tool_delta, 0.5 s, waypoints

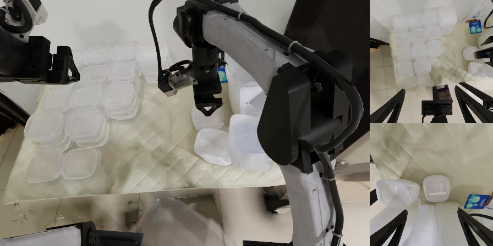R 33 462 385, 2 100 4, -10 -4 99, 92. L -266 281 301, 2 88 47, 100 1 -6, 92. Camera 597, -4 83 55, 100 5 0

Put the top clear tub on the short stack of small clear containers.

R498503526503498495500
